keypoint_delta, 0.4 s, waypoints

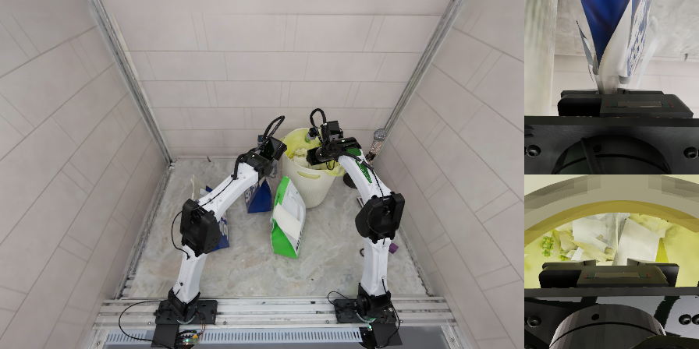R 223 665 674, -22 79 57, -94 -1 -35, 36. L 4 650 617, -6 68 73, -100 0 -9, 11. Camera 899, 1 76 66, 100 -1 0

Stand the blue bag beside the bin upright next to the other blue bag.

R520459485440478514453474488 L480475516511505496488505494
